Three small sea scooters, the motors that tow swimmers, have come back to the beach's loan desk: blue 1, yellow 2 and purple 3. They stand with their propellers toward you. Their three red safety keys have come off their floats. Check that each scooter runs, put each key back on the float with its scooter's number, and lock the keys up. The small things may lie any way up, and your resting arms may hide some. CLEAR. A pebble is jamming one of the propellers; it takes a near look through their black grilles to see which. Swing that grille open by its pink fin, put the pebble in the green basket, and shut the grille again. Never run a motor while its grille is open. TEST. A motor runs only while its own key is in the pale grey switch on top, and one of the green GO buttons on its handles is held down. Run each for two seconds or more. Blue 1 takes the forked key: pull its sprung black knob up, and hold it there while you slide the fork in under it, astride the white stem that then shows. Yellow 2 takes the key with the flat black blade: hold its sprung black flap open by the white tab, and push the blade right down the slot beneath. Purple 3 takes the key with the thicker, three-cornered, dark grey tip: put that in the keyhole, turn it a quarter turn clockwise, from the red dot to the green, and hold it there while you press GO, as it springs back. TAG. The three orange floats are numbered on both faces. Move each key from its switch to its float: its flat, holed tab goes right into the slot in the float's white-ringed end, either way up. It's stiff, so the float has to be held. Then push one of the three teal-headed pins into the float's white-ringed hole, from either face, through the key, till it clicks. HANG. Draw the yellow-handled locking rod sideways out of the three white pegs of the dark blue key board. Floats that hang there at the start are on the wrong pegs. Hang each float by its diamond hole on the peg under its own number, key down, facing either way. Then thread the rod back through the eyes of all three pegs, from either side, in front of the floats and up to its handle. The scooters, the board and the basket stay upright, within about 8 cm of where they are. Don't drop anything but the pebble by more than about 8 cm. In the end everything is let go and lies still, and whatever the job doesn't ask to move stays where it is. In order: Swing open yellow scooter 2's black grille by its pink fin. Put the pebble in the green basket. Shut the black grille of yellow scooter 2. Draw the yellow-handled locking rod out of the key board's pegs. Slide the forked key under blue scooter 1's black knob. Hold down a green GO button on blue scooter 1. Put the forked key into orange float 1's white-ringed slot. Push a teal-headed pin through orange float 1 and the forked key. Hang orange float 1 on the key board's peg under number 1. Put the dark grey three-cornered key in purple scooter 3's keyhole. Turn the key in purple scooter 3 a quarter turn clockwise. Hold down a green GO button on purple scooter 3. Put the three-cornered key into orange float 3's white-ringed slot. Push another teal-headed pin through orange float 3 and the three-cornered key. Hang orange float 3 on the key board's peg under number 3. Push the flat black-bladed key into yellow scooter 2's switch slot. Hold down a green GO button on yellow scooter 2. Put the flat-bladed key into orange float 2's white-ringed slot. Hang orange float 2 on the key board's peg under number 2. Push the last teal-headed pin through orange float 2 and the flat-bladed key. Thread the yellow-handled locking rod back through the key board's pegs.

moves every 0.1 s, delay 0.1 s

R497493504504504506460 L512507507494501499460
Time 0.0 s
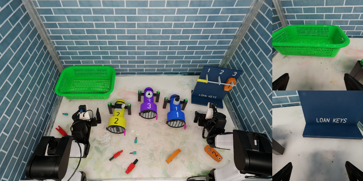C551 R600708368513545588599502484095 L431694370491518598600502509094

R494486509507507512460 L523514514488502497460
R496485509508508512471 L521512515489502497460
R494480513510509515492 L520508510488501498481
R495474516513512517500 L518508502485500499490
R493469519515513520500 L520501496485500499500
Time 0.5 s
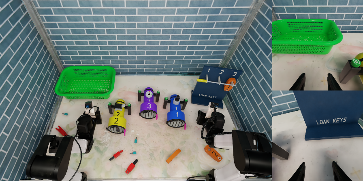C551 R598707369514542590596515478048 L439697373496529595600501504037

R494465521517515522500 L523490492486501499500
R496465521517515523500 L519488485486500499500
R497466520517516523500 L518491481484500499500
R497467519517516524500 L518494477482500499500
R496469518517516524500 L518495475480500500500
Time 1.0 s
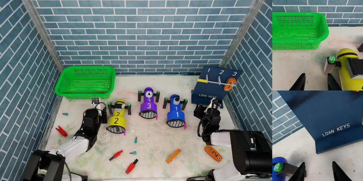C551 R594697376519531593585542469048 L450691369501543591600500499037

R497470517517515524500 L519495472479500500500
R498470517517515524500 L519495469479499500500
R498470516517515524500 L519496466477499500500
R498470515517515524500 L518497464476498501500
R497471514517515524500 L519496463476497503500
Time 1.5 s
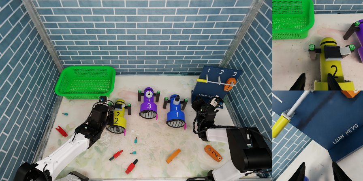C551 R590688382528520594565568467048 L462686360507562578600498493037

R498473513517515524500 L519497461475496504500
R498474512517515524500 L520502460474495507500
R498475511517515524500 L519506460473494509500
R500481507513511517500 L507508469479494509500
R500482507513511517500 L506510471481493510500
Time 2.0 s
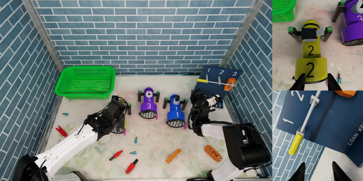C551 R587679388539510592537590475048 L477683347506582556600499490037

R500483507513511518500 L509511470481493511500
R498485507511509515500 L509508477486494510500
R497484507511509514500 L509513479488495508500
R499486505511509514500 L502517481489495507500
R498487506510508513500 L504518485490496506500
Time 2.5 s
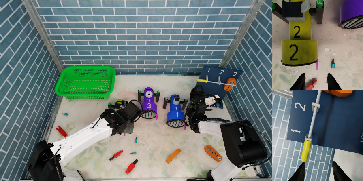C551 R586674390547505588518597485048 L483688340496591541600507494037

R498490505508507510500 L504513489493497505500
R499491504507506509500 L500511492495498501500
R498492504506505508500 L496509495497499499500
R498492504506505508500 L494510496498500498500
R497493504505504507500 L493511495
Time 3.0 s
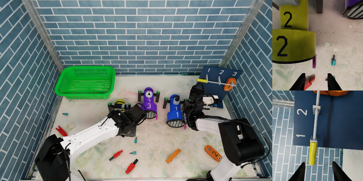C551 R586671391552503586508599492048 L484694337494594535599509494037

R497495504504504506500 L494507498500500497500
R497497503503503505500 L495503500501500496500
R497498504503503504500 L495502500501501496500
R496498504503503504500 L495503500500501497500
R496498504502502503500 L496501500
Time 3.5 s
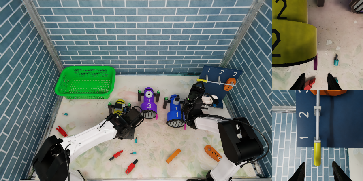C551 R586669392555501584501600498048 L483699336497594533600506493037

R497497503502502502500 L497499500
R498497502 L497497500
R498497503 L496497499
R497497503 L495498499
R497498503 L496498499
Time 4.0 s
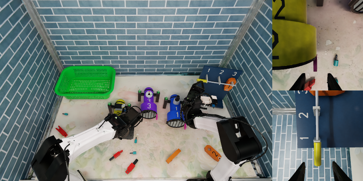C551 R585668392556501583499600500048 L483699336498594533600504493037

R498500501 L497500499
L498501498
L499501498
L499501498
L499500499
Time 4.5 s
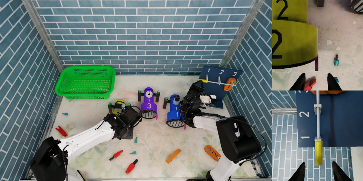C551 R585668393556501583499600500048 L482699336499594534600504493037

hold
hold
hold
hold
hold
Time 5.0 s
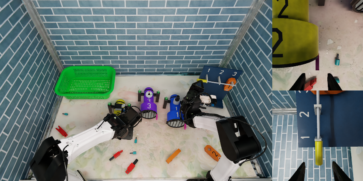C551 R585668393556501583499600500048 L482699336498594533600505493037

L501504502501500500488
L501508504501500500488
L501512505501500500493
L502515507
L502515509
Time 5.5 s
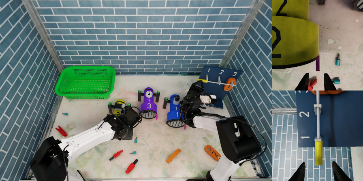C551 R585668393556501583499600500048 L482700335498594533600505493025

L503516509
L503515508
L503514507
L502514508
L502514508
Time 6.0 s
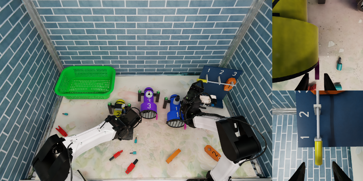C551 R585668393556501583499600500048 L482704337498594533600505493025

L502513506
L502510505
L502507504
L501507503
L501507503
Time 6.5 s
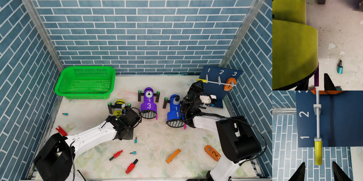C551 R585668393556501583499600500048 L482705338498594534600504493025

L501507502
L500506502
L500503501
hold
hold
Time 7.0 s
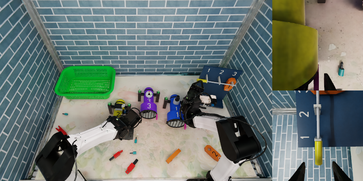C551 R585668393556501583499600500048 L482707339498594534600505493025

hold
hold
L500500500500499500476
L500500500500500500476
L500500500500500500491
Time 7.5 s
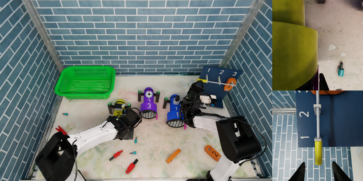C551 R585668393556501583499600500048 L482707339498594534600504493008

L500500500500500500495
L500500500500500500495
L500500500500500500495
L499500496500505500494
L498500493501509500495
L496500489501513501494
L496500488501515501495
L494500485500519501494
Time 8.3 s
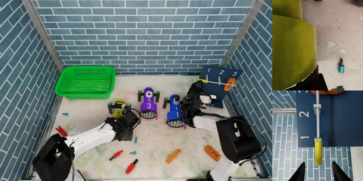C551 R585668393556501583499600500048 L482707337501594534599504486007

L492500482501522501495
L489500480501526501494
L488500480501527501494
L486500481501527502494
L485500482501527502494
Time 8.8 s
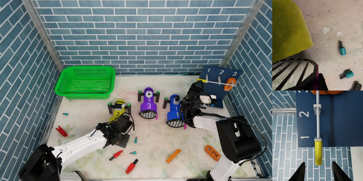C551 R585668393556501583499600500048 L478707330511594532591504458007

L483500483501527502494
L482500483501528502494
L481500485501528502494
L480500486501528502494
L479500487501528502494
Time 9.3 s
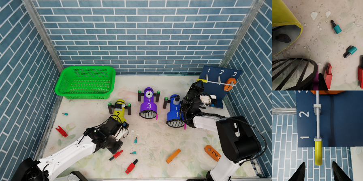C551 R585668393556501583499600500048 L472707324521594527572503431007

L478500489501528502494
L477500490501528502494
L476500492501528502494
L476500493501528502494
L476500495502528502494
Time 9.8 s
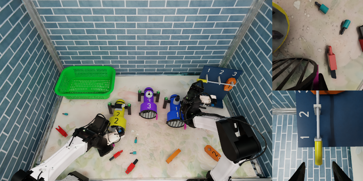C551 R585668393556501583499600500048 L464707321529594517544503410007

L476499496502528502494
L476499498501528502494
L477499499501527502494
L480499501501524502494
L483499501501520501494
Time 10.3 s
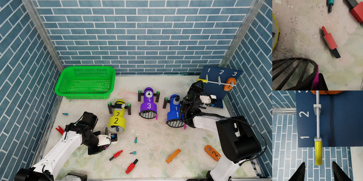C551 R585668393556501583499600500048 L455707320533594507512503401007

L489499501501513501494
L491499501501511501494
L491499502501510502494
L490499503501511502494
L489499503501512502494
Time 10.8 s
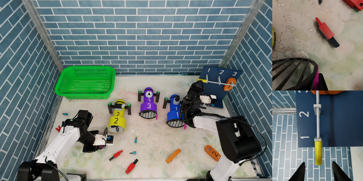C551 R585668393556501583499600500048 L451707321534594502496503400007

L489499503501512502494
L492499503501509502494
L495499502501506501494
L497499502501503501494
L498499502501502501494
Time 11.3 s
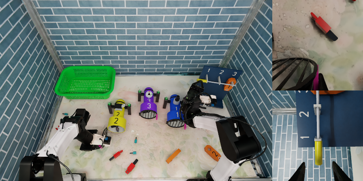C551 R585668393556501583499600500048 L448707322534594498486503401007

L498499502
L498499502
L498499502
L498499501
L498499501
L499499501
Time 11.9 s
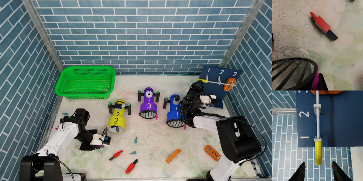C551 R585668393556501583499600500048 L448707322534594498486503401007

L499499501
L499499501
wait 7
L500499501501500501514
L500499501501500501512
L501499501500500500510
L504499498499498497500
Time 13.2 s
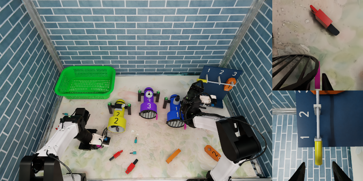C551 R585668393556501583499600500048 L446707323529596500483505402018

L506498497498498496500
L506499496498498496500
L505495497498499496500
L503491497499499497500
L499482497499499497500
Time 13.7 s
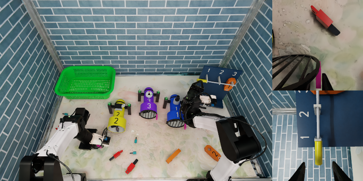C551 R585668393556501583499600500048 L446707323530595500483505402018

L497475497
L497471495499495498500
L499470494500493498500
L504472492501487498500
L507475490501482497500
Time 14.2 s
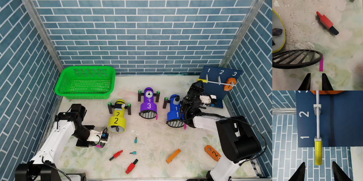C551 R585668393556501583499600500048 L446697324531595505487509401018

L511479490501477496500
L514481493502474495500
L517486496502472494500
L518490499502471493500
L519497503502470492500
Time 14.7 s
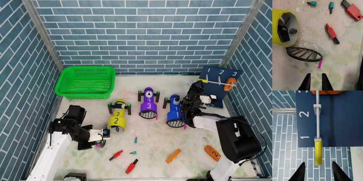C551 R585668393556501583499600500048 L450688321532593520512517402018

L518500508502469492500
L517503513503468492500
L517504517505468492500
L516506520506467491500
L516507523507467490500
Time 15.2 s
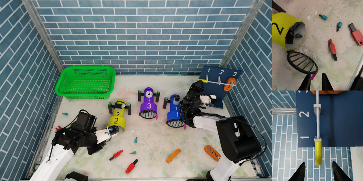C551 R585668393556501583499600500048 L459688320532589532542517411018

L514508526508466490500
L513509527509466489500
L511509528510466489500
L510509529511466489500
L508509530512466489500
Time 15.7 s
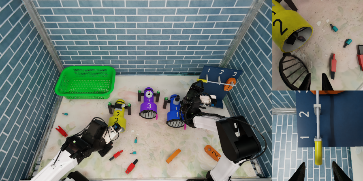C551 R585668393556501583499600500048 L466694323527585544569515429018

L506511530512466489500
L503513529513466489500
L501512528514467489500
L500505524512474491500
L499501523513476490500
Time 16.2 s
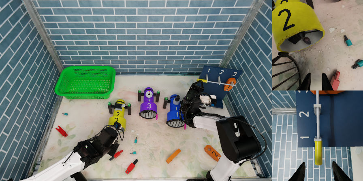C551 R585668393556501583499600500048 L469702328517580558589513456018

L499500521512477491500
L498505518511479492500
L497504515509483494500
L496502514510484494500
L497501513510485494500
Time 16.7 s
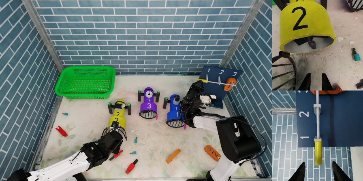C551 R585668393556501583499600500048 L469705332510574566597509477018

L498504512509485494500
L497505511509484494500
L497503511509486495500
L496500509508489496500
L495497509507491497500
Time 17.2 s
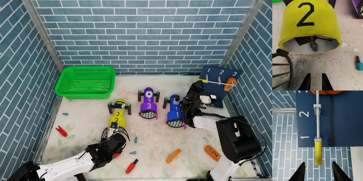C551 R585668393556501583499600500048 L470708333505571570599505487018

L495496507506493498500
L495498506505495499500
L495498505505496500500
L495499505505496500500
L496499504504497501500
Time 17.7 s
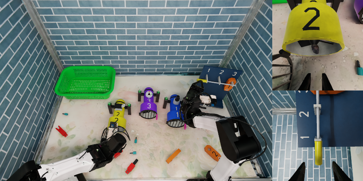C551 R585668393556501583499600500048 L470708334504569572600503492018

L498499503503498501500
L499499502
hold
hold
hold
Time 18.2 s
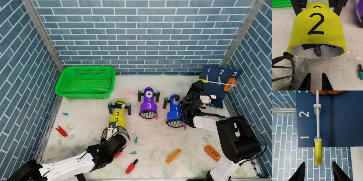C551 R585668393556501583499600500048 L469707335502566575600503494018

hold
L500502502500500500509
L500503505500500500509
L500503505500500500505
L501502506501501500500
L501501507502501499500
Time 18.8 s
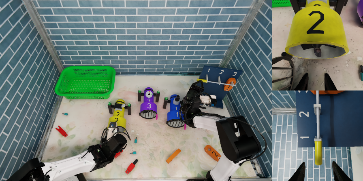C551 R585668393556501583499600500048 L469708336502566575600504495027

L501502509
L502502510502501499500
L503502510502501499500
L504502510503502499500
L504501510503502499500
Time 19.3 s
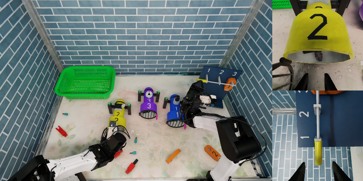C551 R585668393556501583499600500048 L469709338501564577600504496027

L504500510503502499500
L505500510503502498500
L505500510503502498500
L504501510502502499500
L504501510502502499500
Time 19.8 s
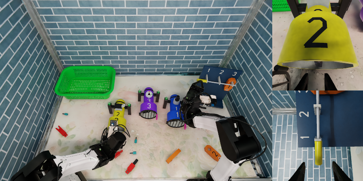C551 R585668393556501583499600500048 L469711341501562579600504496027

L505501510503502499500
L505501510503502498500
L504501510503502498500
L503500510503502498500
L505500510503503498500
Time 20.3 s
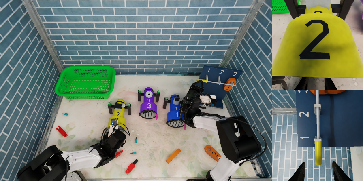C551 R585668393556501583499600500048 L470712344501559581600504496027

L505500510502503498500
L505501510502503498500
L505501510502503498500
L506501508502503498500
L505501506501503499500
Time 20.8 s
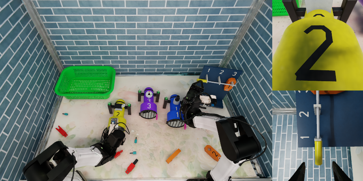C551 R585668393556501583499600500048 L470713347501557582600504496027

L505501505
L504502505
L504503505
L504503505
L504502504
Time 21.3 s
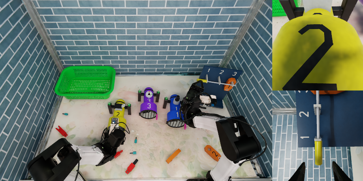C551 R585668393556501583499600500048 L470714348501557582600504496027

L504500503
L504499503
L503500502
L503500502
L503499502
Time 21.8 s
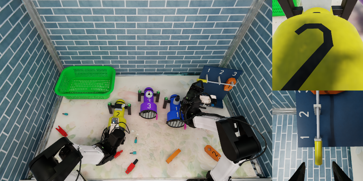C551 R585668393556501583499600500048 L470715349502557582600504495027

L502499502
L502499501
L501499501
hold
hold
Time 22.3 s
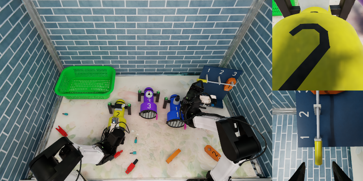C551 R585668393556501583499600500048 L471715349504557582600503493027

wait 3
L500499501501499500474
L500499501501499500474
L500500500500499500484
L499500500500499500484
L499500500500499500484
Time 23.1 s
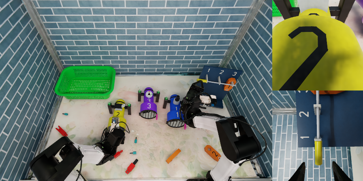C551 R585668393556501583499600500048 L471715349504556582600502493018

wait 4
L500496496
L500492493
L499489488498500500490
L499488485497500500490
L498491482495500500490
L498496481493500501490
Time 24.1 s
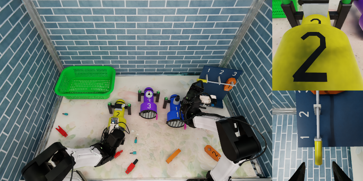C551 R585668393556501583499600500048 L471711347504556583600502494018

L497497480492500502490
L497497480492500502490
L497496480492500502490
L497496479492500502490
L499490481493500501490
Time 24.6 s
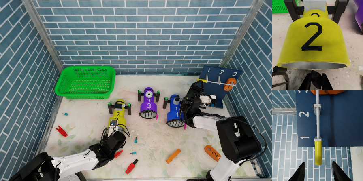C551 R585668393556501583499600500048 L471709340504562578600502494018

L501485482494500501490
L506469488496500501490
L509456493497501501490
L504448507497500502490
L497448517497498503490
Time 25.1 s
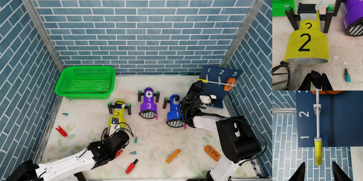C551 R585668393556501583499600500048 L475697338506564577600499492018

L489465525495498505490
L486482529493499506490
L487495530492501506490
L489499531492503505490
L491496534495504503490
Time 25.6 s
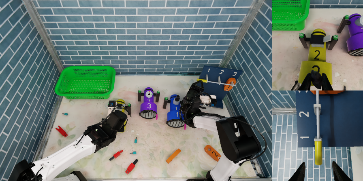C551 R585668393556501583499600500048 L471683351498565576600502501018

L492495537496504502490
L497496526497505500490
L498496529499506499490
L496495532500505498490
L492495540501504498490
